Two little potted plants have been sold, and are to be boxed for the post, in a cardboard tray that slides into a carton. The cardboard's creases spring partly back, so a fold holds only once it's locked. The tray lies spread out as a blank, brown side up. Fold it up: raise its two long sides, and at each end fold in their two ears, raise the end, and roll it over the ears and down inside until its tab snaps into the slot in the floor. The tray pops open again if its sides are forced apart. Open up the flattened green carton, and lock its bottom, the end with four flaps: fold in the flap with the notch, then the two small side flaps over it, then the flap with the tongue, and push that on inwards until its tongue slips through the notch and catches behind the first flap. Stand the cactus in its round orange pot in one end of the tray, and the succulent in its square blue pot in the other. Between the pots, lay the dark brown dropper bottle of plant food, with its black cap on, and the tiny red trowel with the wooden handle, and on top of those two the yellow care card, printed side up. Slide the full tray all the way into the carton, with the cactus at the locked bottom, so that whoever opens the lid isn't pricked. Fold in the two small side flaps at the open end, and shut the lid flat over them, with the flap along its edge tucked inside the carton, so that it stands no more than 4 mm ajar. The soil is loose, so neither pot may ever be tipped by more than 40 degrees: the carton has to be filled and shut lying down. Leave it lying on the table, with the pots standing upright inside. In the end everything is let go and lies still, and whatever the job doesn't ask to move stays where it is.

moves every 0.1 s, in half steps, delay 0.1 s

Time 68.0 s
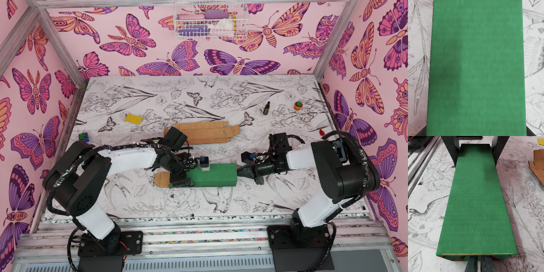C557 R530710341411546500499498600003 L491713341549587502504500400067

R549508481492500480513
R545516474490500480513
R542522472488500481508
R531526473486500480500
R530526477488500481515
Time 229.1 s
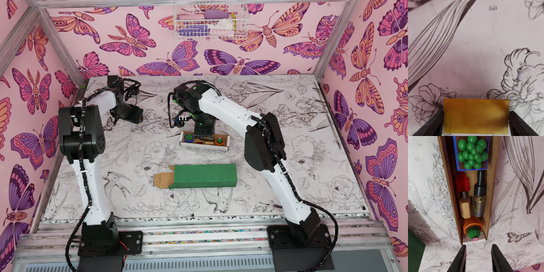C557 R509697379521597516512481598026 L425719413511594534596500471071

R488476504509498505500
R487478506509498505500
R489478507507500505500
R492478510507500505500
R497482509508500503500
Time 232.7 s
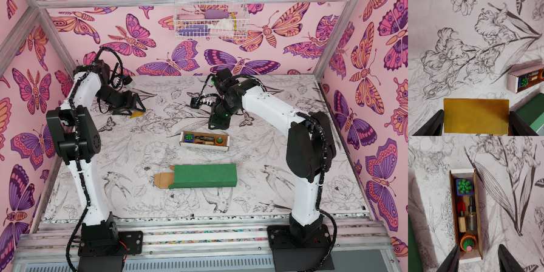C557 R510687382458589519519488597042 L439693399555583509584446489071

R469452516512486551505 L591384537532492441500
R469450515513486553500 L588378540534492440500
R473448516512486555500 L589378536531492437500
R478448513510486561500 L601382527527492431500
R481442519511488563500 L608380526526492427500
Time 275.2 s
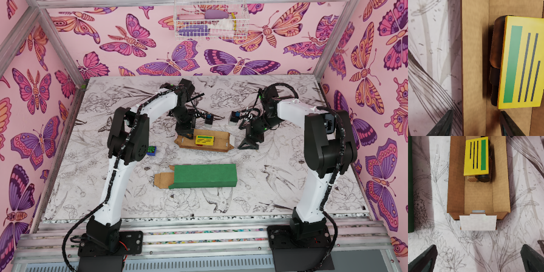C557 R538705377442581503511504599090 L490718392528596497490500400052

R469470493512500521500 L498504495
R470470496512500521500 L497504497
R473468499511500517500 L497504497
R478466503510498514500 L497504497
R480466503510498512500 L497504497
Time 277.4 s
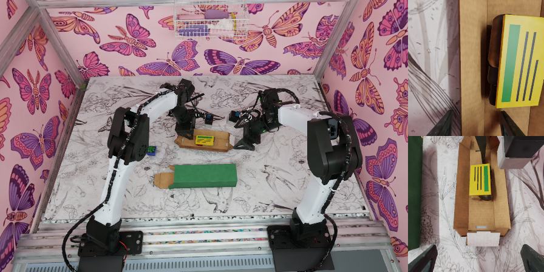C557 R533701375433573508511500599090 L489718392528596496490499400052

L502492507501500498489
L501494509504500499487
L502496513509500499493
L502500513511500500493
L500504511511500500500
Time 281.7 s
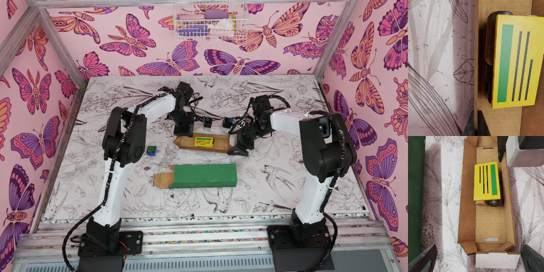C557 R526708372432573504510503600090 L488718389528596498491501400003

R473516522507504505500
R474524518505504504500
R476520513
R482514508506502502500
R488508510508502503500
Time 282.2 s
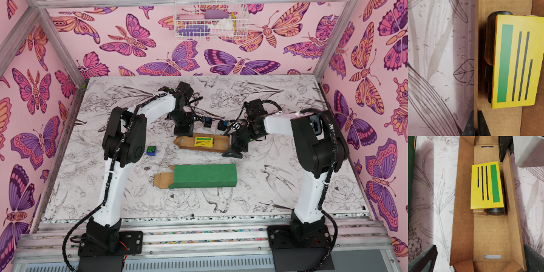C557 R523713373431572506511503599090 L488718389528596498491501400003

R490510509508500503500
R491514507
R491508507
R491508507
R489508507
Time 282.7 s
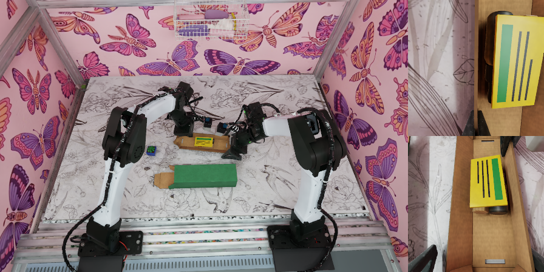C557 R522716373431572506511502599090 L488718389528596498491501400003

R490506505
R490504505
R491498507
R491496507
R492496506
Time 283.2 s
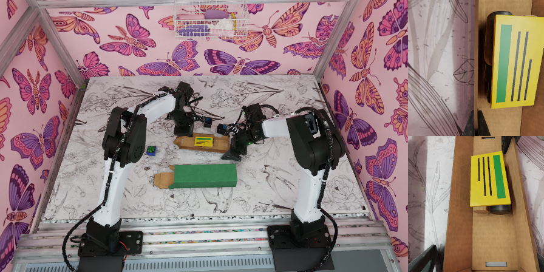C557 R522717373431572507511501599090 L488718389528596498491501400003

R492496506
R492496506
R494496504
R499498502
hold
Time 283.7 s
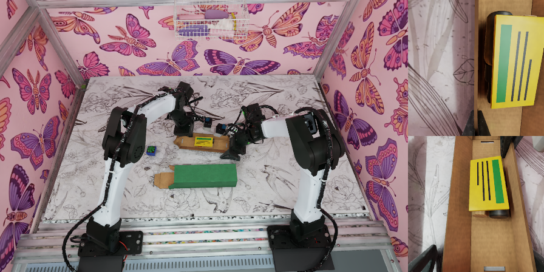C557 R521717373430571508511500599090 L488718389528596498491501400003

hold
hold
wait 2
R501502503500500500489
R501504504500500500489
R502502507494500500489
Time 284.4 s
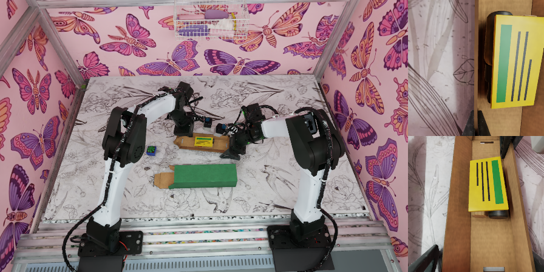C557 R521717374430571508511499599083 L488718389528596498490501400003

R502498507487500502495
R502496507478500503492
R501492504473500505494
R501492504477500505492
R501494503482498504495
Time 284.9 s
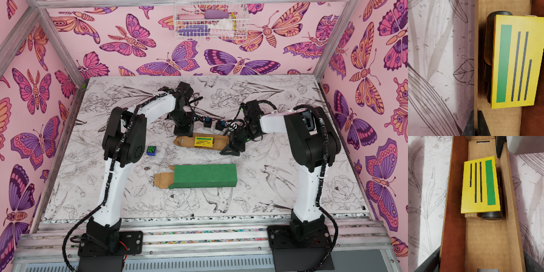C557 R521717375430572503511507599070 L488718389528596498490501400003

R501498503493498502493
R502500501499498502495
R502504501508500501495
R503506499517500500500
R504508499520500499500
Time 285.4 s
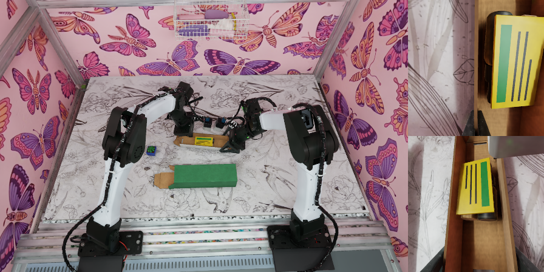C557 R521717376430571501511510599062 L488718389528596498491501400003

R506508500521500495500
R506508500515500493500
R506506500511500493500
R506504500505500493500
R506504500503500492500
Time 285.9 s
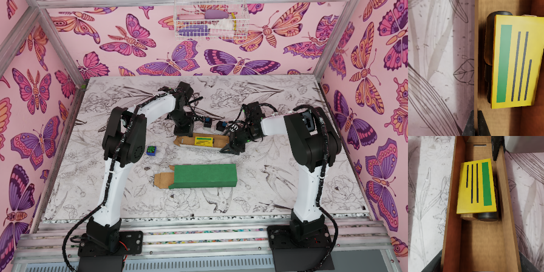C557 R521718377428569508511500599061 L488718389528596498491501400003

R506504500503502492489
R506504500503502492489
R507504498502500494493
R506504496 L501500504
R506504496 L501500504
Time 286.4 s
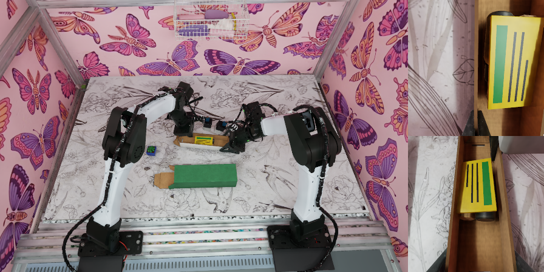C557 R521717377428569509512499599054 L488718389528596498490501401003

R506504496 L501500504
R506504496502500494506 L501500504
R505504498 L501500504
R505504498 L501500504
R505504498 L501500504
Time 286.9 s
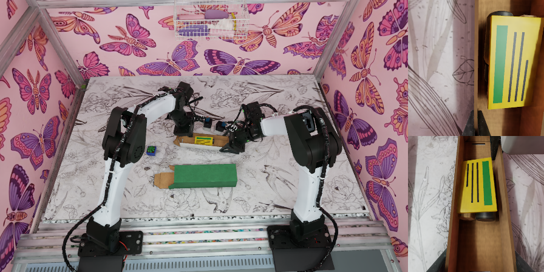C557 R521717377430570509512499599054 L488718389528596498489501401003

R505504498 L501500504
R504504499 L501500504
R504504499 L501500504
R504502499 L499500504
R504502499 L498500506
L499500504
L501500504
L501502504
L501502504
L499500502500498500519
L500498500500500500519
L501498498500500500514
L497500490
L491476490
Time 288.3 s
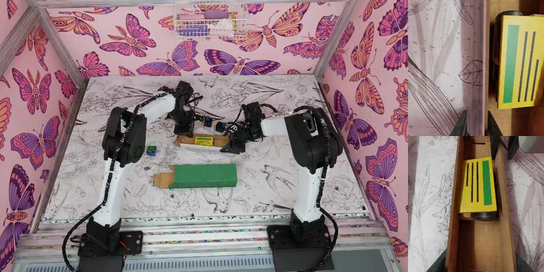C557 R521717377430571510511497599054 L489718390529596500489503401020

L484454490
L480430491
R497504501496502501500 L479410493
R498504499493504502500 L488404504
R498504499493506502500 L500404511509500493500
R499504502493506502500 L507410509505488487500
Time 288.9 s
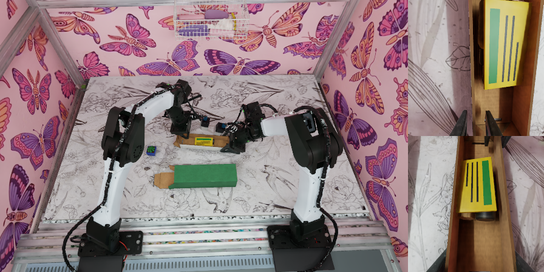C557 R521717377430571510508494599054 L485715387524597493490496401020

R497504501491506501500 L514408509500474483500
R499504502493506502500 L517404512497462480500
R497504501493506502500 L521400514494454475500
R499504502493504502500 L522400510491450471500
R497502501495504502500 L525398507489448471500
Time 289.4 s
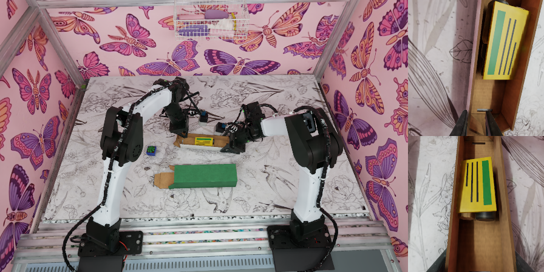C557 R521717377430571510509495599054 L483712386525596490506488401020

L524394504489446471500
L523390502489446471500
L518388496487446470500
L513392492487448470500
L508406496487448470500
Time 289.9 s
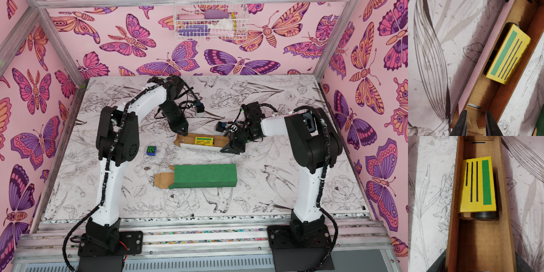C557 R521717376430571509512498599054 L483707385534593488535475410020

L504418501489446471500
L506426508491446471510
L507428515496448471510
L511428523498448470512
L510428525500448470507
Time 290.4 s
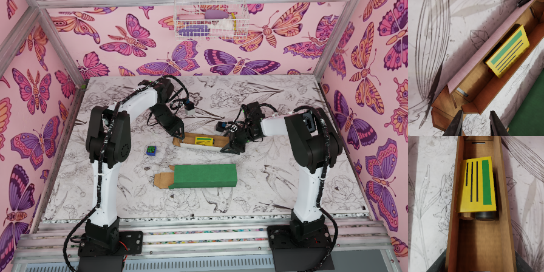C557 R521717376430571509512499599054 L479707381543589485560459431031

L511428527500448470510
L511430529500448470507
L510430531500448470510
L508430531500448470507
L513426534508462473500
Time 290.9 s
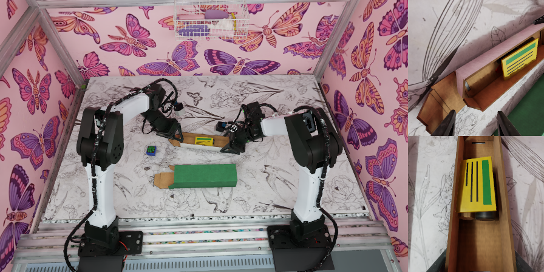C557 R521717376430571509512499599054 L476710379551585488576449459047

L515426535509464476507
L515426535509464476507
L512428532511468476500
L508428532509466476507
L507428534509464476507
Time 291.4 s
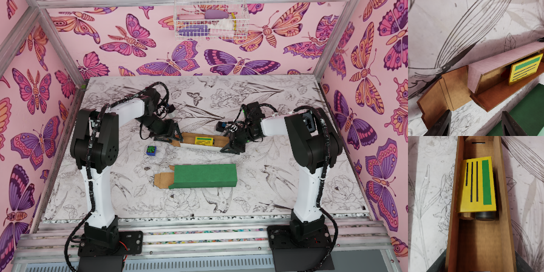C557 R521717376430571509512499599054 L475711379556582493580443482057

L509428535511468476500
L513426534514478479500
L516424538517486481500
L518424534521492484500
L516424531521496484500
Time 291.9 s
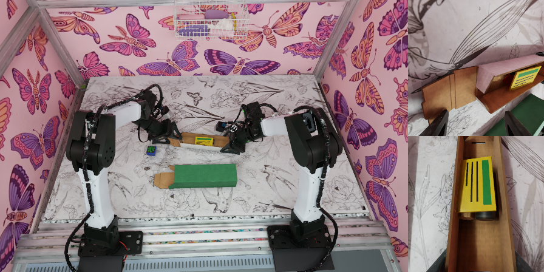C557 R521717376430571509512499599054 L474712379559580498580441497062

L515424529521498484500
L515422529522500485500
L513428528520500486500
L511446523517500489500
L507468515511500493500
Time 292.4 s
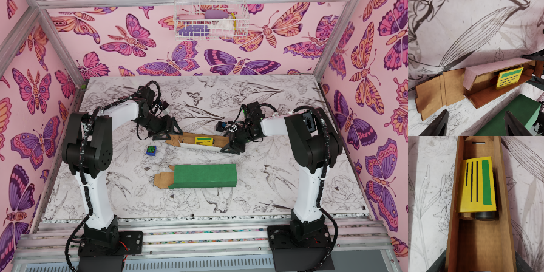C557 R521717376430571509512499599054 L475705381563577504577437495062

L504488508
L501498504
hold
hold
hold
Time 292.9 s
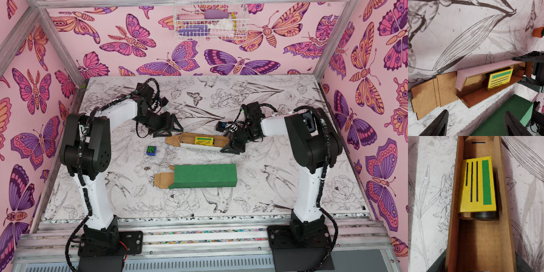C557 R521717376430571509512499599054 L476702383565576506576435493062

hold
hold
L477514505497502497481
L454528509494504494481
L437540511491508490470
L433558504485512488480
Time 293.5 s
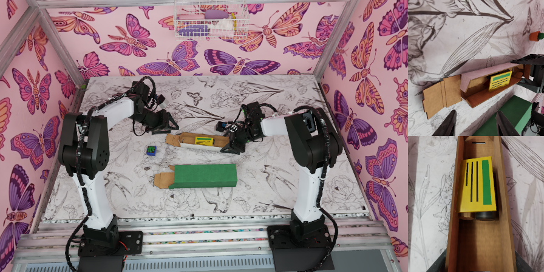C557 R521717376430571509512499599054 L471701386567574508574434492039

L442566490481516487473
L454560481481516487483
L469546478483516488493
L489542477486512491500
L503544473488510492500
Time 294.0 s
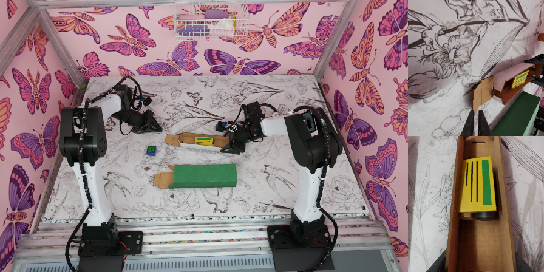C557 R521717376430571509512499599054 L459709390571571503571430493005

L509542474489508494500
L509546474487506495495
L511550474486506497495
L511552476488504498500
L509550476488504498500
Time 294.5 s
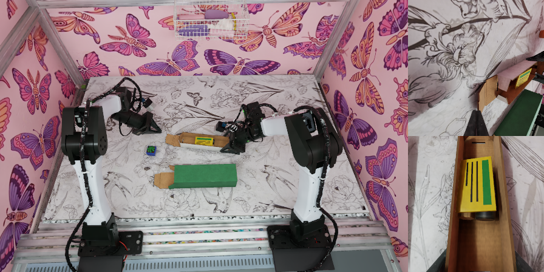C557 R521717376430571509512499599054 L458711389572569501569428491000

L513544477489504496500
L516542474488504498500
L521540471488502498500
L523538470486502497500
L523536470486502497500
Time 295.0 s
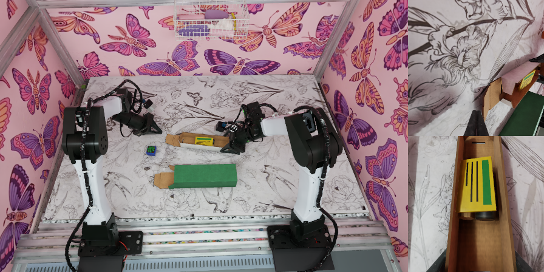C557 R521717376430571509512499599054 L458713390572569502569428490000

L519530475488504498500
L516530474488502498500
L514528473486502497500
L512528472486502497500
L512528472486504497500
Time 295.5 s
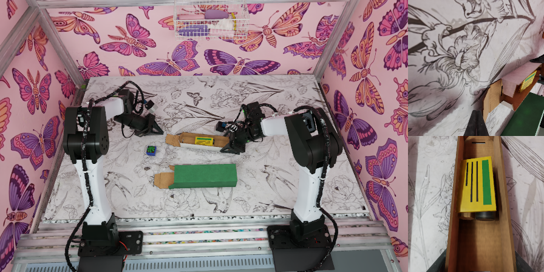C557 R521717376430571509512499599054 L460714390572569502569428490000

L511526474488502498500
L507522479490502499500
L503512486492502499500
hold
hold
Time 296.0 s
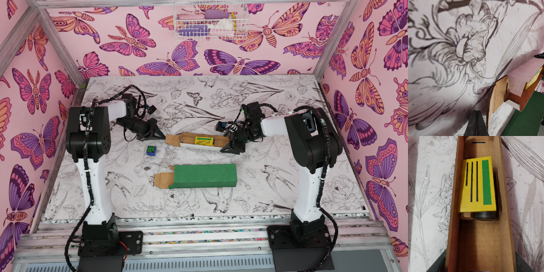C557 R521717376430571509512499599054 L461718386573568497568427494000

L499496504
L498496506
L498498506
L499498504
hold
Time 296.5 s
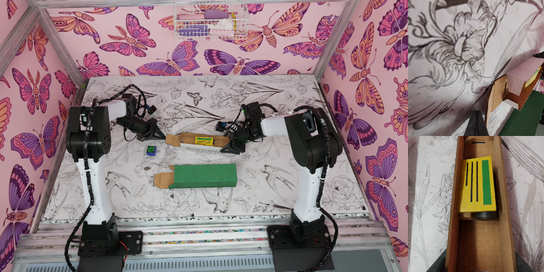C557 R521717376430571509512499599054 L461718386573568496568426494000

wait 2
L501500503
L504500501
L506500500
L509502499
L509492499502498505514
L511484498506494508513
L512472496508492513530
L513464494512490519520
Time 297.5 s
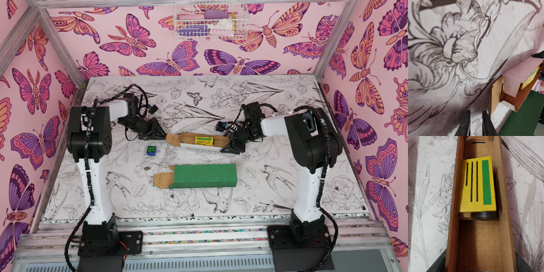C557 R521717376430571509512499599054 L463717386573568496568427494018

L510466495512490519511
L504470499511490517500
L501470504512488513500
L501470504511490510500
L501472504510492508500
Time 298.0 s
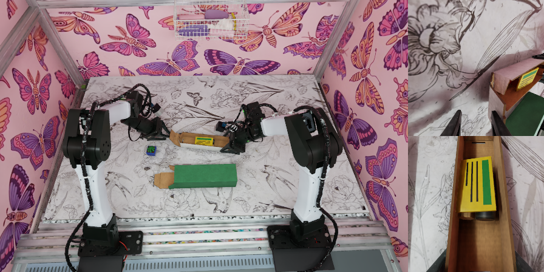C557 R521717376430571509512499599054 L466713384567574501574433493033

L500476506509494505500
L498480506509494503500
L498482506508496503500
L499482504508496503500
L498480506508496501500
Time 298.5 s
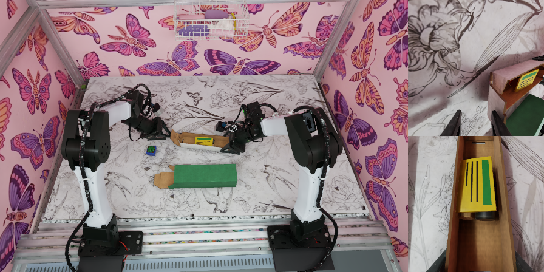C557 R521717376430571509512499599054 L466712384565576503576435494033

L501482504508498501500
L501488504
L501496503
hold
L501504498
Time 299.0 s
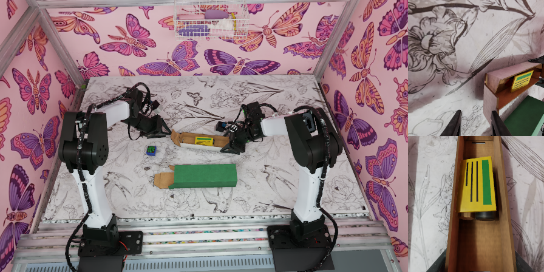C557 R521717376430571509512499599054 L466709385565576507576436493033

hold
hold
hold
L507504498498500499511
L514506496498500499511
L521508495500500500517
